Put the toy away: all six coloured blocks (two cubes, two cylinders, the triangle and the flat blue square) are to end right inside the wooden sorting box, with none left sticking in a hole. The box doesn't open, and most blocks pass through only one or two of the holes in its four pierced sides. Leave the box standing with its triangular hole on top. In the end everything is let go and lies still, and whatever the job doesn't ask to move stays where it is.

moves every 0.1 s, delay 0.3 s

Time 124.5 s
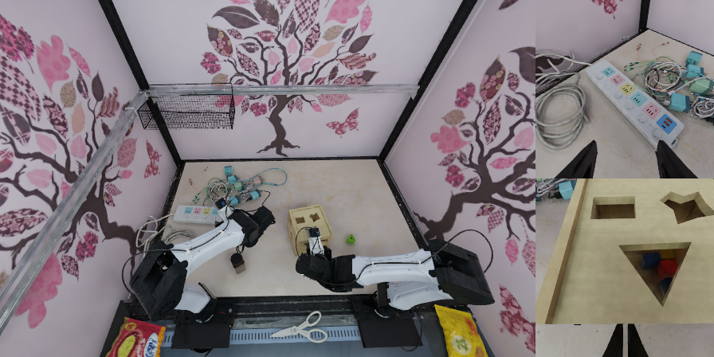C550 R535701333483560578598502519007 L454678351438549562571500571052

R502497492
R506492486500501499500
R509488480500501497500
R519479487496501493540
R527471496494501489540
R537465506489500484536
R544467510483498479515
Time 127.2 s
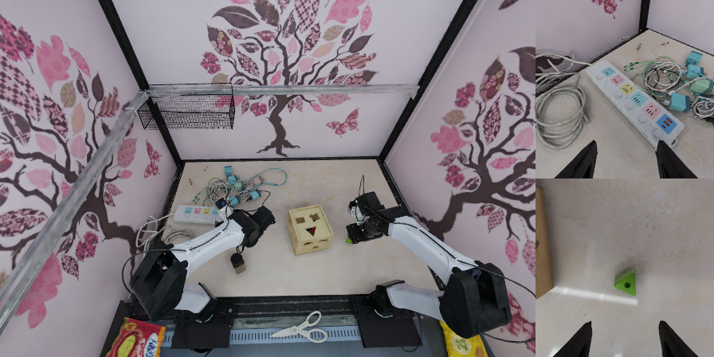C550 R584700343499596527598495520060 L454678351438549562571500571052

R496515501498497504500
R497515500497497503500
R497514500497498503500
R496511500498497503500
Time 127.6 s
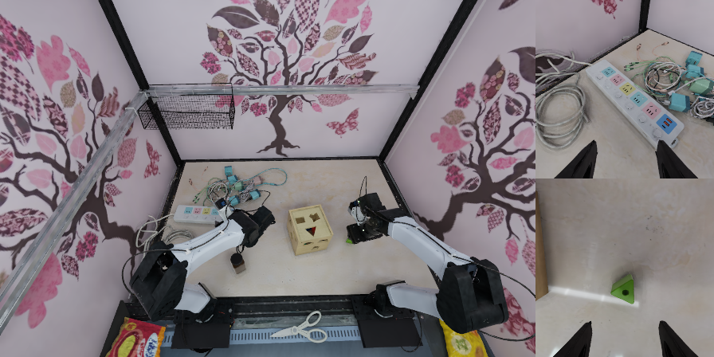C550 R585704344497596527598497522060 L454678351438549562571500571052

R496508499498497503500
R496507498498498503500
R496506498498498503500
R495506497497498503500
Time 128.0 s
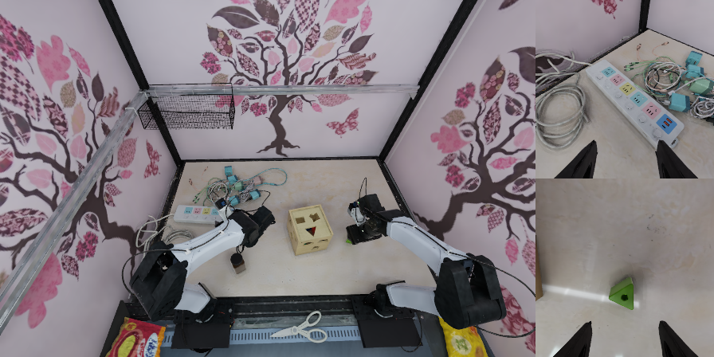C550 R586706345496596526598498522060 L454678351438549562571500571052

R496506497497498503500
R496505497497498502500
R498504498
R498502499
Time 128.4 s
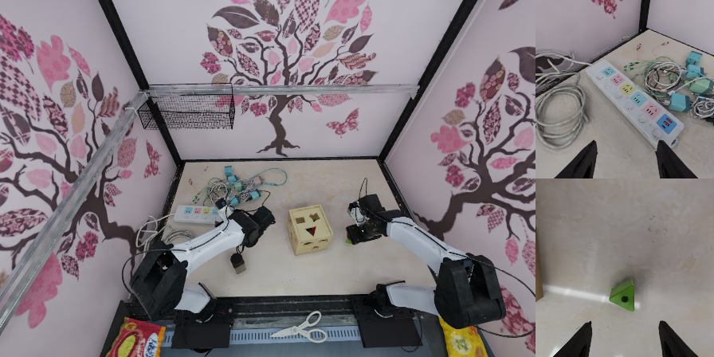C550 R585707345495596526597499523060 L454678351438549562571500571052

hold
hold
hold
hold
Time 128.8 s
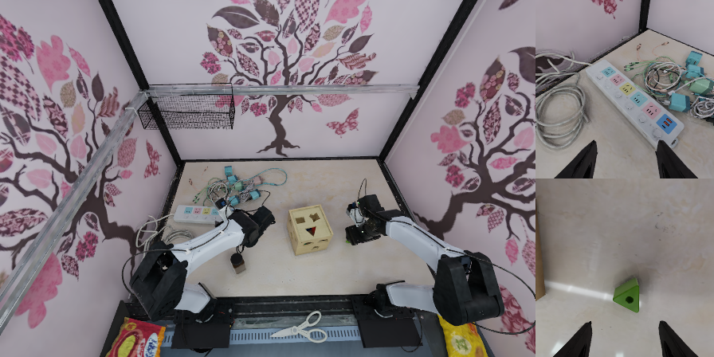C550 R585708344493597524597501524060 L454678351438549562571500571052

R500503501
R500507503
R499513505
R499515507
R499514508502499500500
R499511509
R499508509
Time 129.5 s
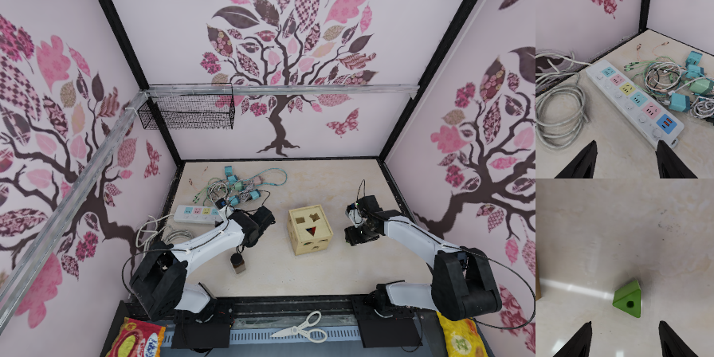C550 R584711344493597523597501524060 L454678351438549562571500571052

R498507508
R499507507
R499506505
R499506505
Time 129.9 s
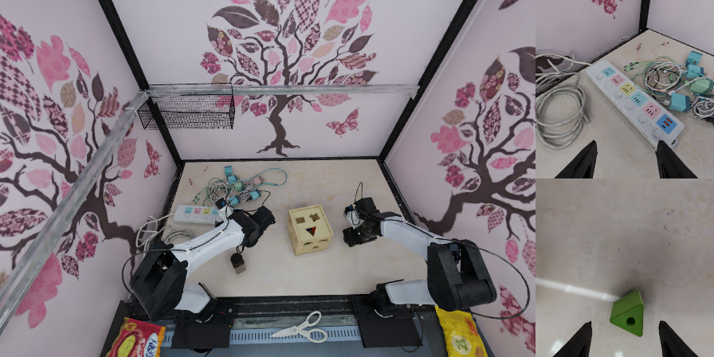C550 R584715346493597523597501525060 L454678351438549562571500571052

R499506504
R499504503
R500502502
R500500502
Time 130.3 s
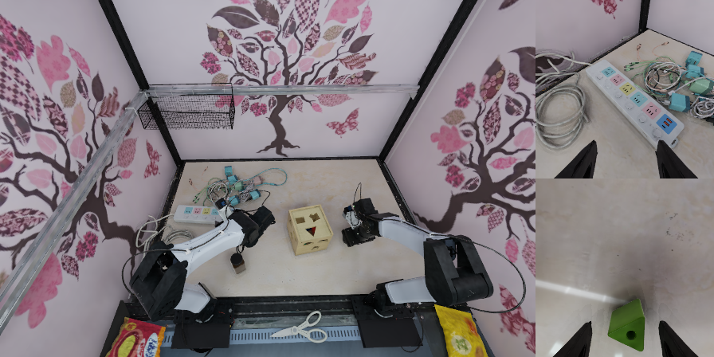C550 R584717347493597524597501525060 L454678351438549562571500571052

hold
hold
hold
hold
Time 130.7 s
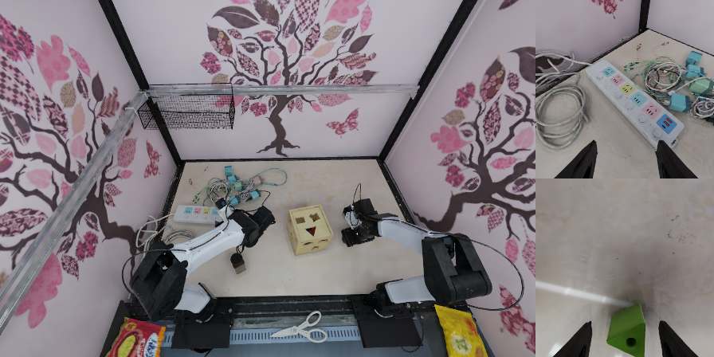C550 R584718347493597524597501525060 L454678351438549562571500571052

R500500500500500500460
R500500500500500500460
R500500500500500500460
R500500500499500500472
R500500500499500500473
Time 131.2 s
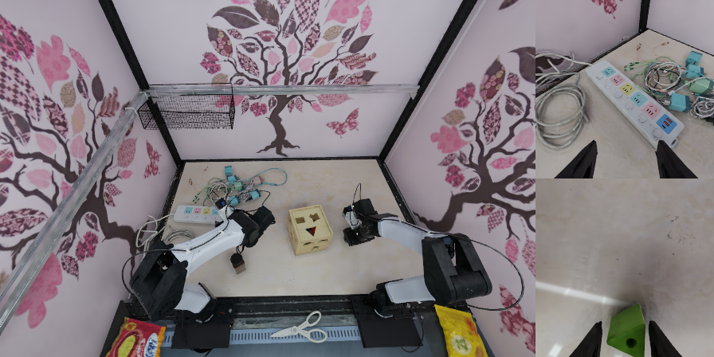C550 R584718348493597525597501525036 L454678351438549562571500571052

R500500500499500500473
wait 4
R500496500
R500491500
R497479499
R493466500500502500490
R484450501500505501490
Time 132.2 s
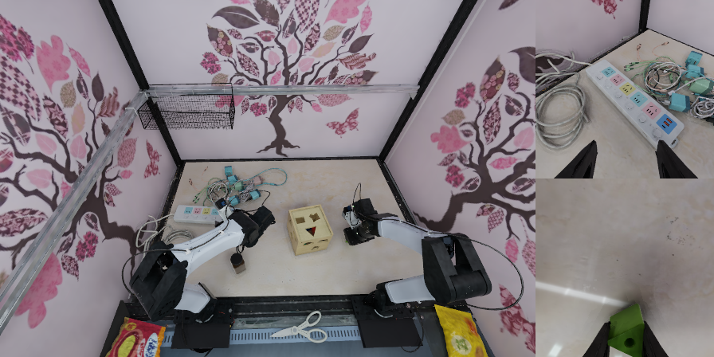C550 R584718348493597524597501525028 L454678351438549562571500571052

R476440499500508501490
R471436495498511500490
R470437490496515499490
R471439486495518497490
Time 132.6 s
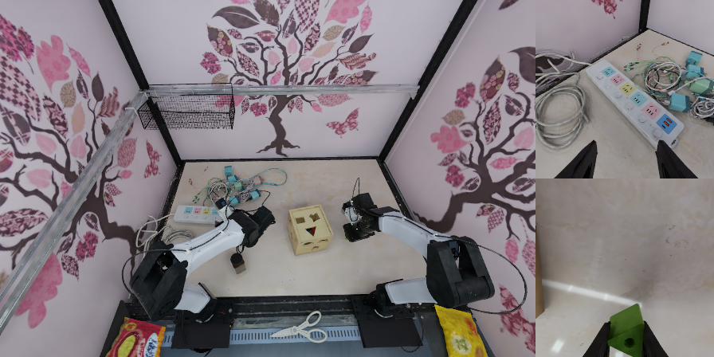C550 R580709349492597523597502525028 L454678351438549562571500571052

R472442485494520496490
R469453485494524495490
R466461485495527495490
R466476486498529495490
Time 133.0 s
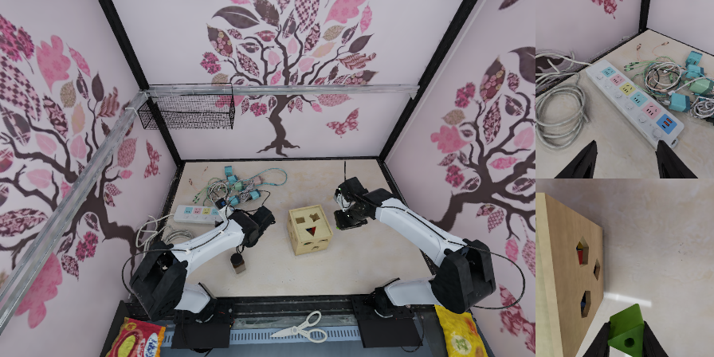C550 R566688349491597524598505519028 L454678351438549562571500571052

R470486488500529495490
R477492492502528495490
R489492497503522496490
R492494500505519497490
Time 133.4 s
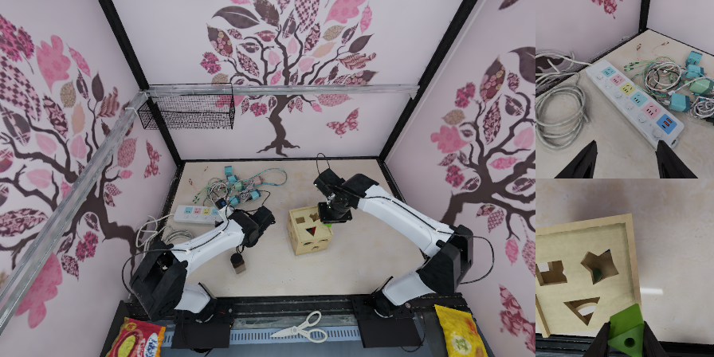C550 R550678346496598520600503503028 L454678351438549562571500571052

R494495501506517498490
R491497501506515498490
R491498502506513498490
R493497503506511499490
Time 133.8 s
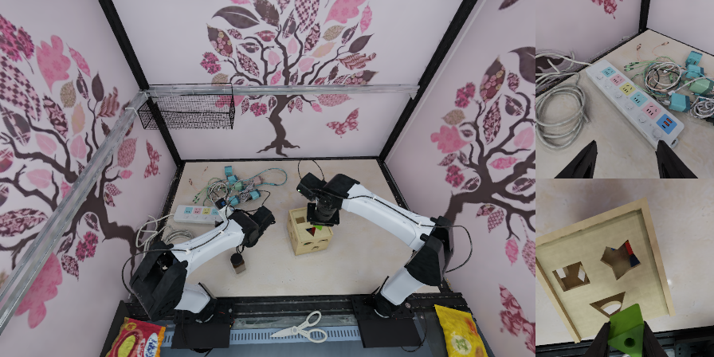C550 R542678344502598519599500485028 L454678351438549562571500571052

R495495504506509499490
R497495505506508499490
R497497505506507499490
R498499505506506499490
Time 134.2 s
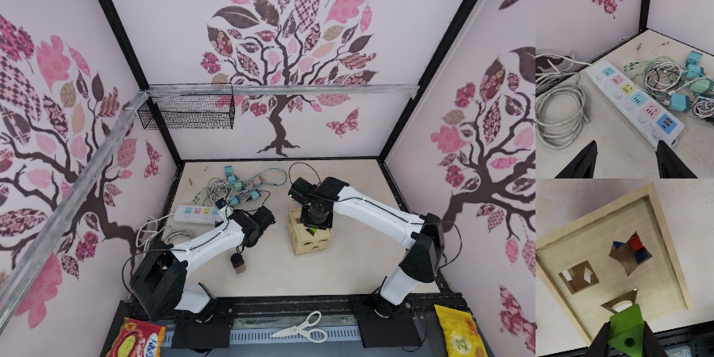C550 R538680343505598520597499476028 L454678351438549562571500571052

R497499505506505499490
R499498505505505499490
R501497505505504499490
R503496505505503499490
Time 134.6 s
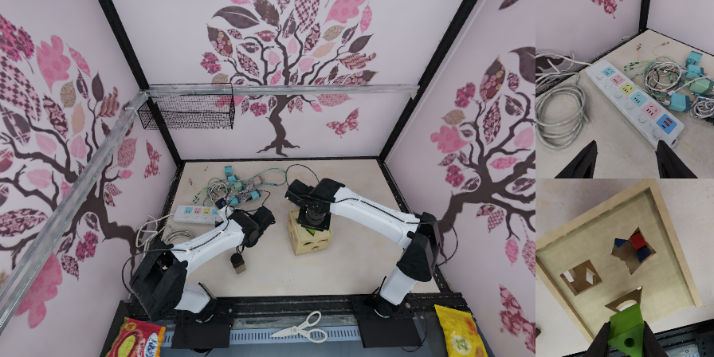C550 R537681343507598520596499472028 L454678351438549562571500571052

R503495505505503499490
R503495504505502498490
R504495504504502498490
R503495503504502499490
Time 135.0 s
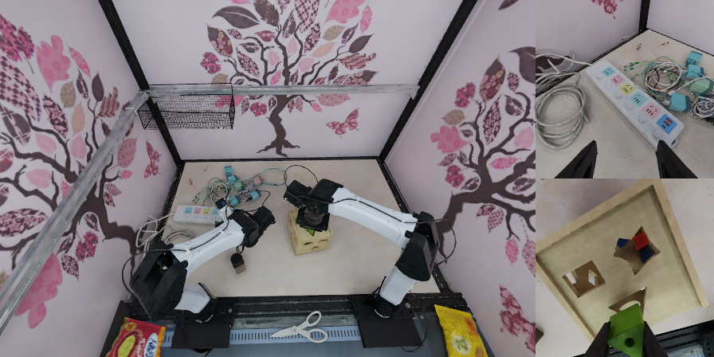C550 R536682343507598520596500470028 L454678351438549562571500571052

R502496503503501499490
R501496502
R500497500
R500497500
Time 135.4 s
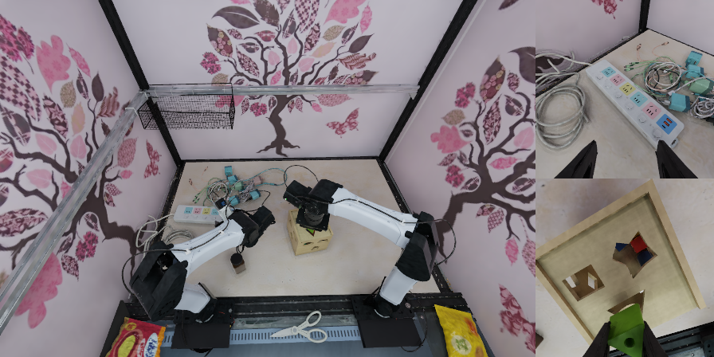C550 R537681344509597523595499469028 L454678351438549562571500571052

R499497500
R499497500
R499497500
R499497500
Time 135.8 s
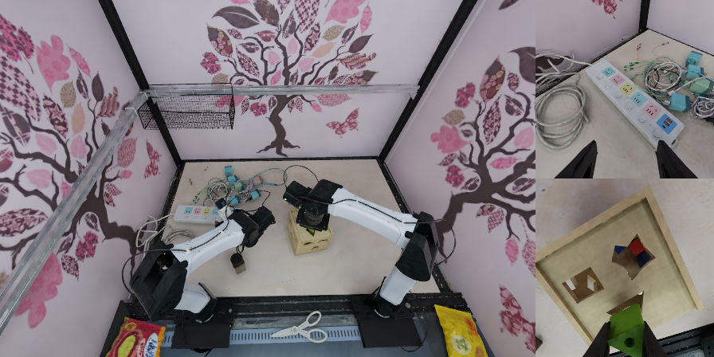C550 R537681345509597524595499469028 L454678351438549562571500571052

R499497500
R499498500
hold
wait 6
R501503499
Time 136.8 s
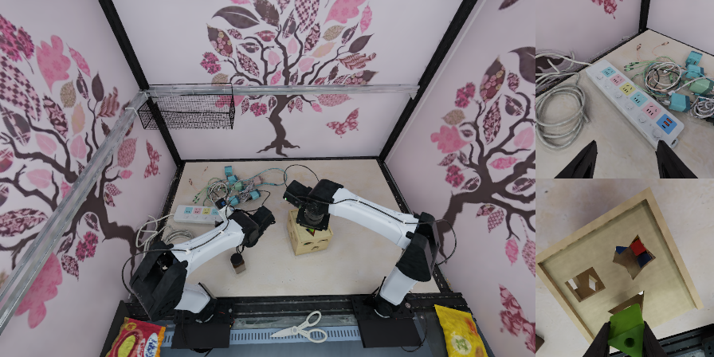C550 R537681345509597525595499469028 L454678351438549562571500571052

R501505498501500501490
R502508498
R503512497501499500490
R503512497
R502511498
R502508499
R503507499
